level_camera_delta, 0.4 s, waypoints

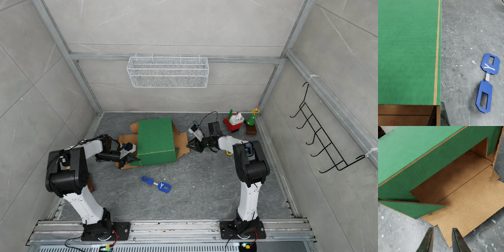R 17 795 533, -84 51 17, 37 32 87, 21. L -256 792 435, 86 49 12, 16 -3 -99, 2. Camera 876, 2 76 65, 100 -2 0

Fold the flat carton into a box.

R509499524478536499509 L500510497499501504498
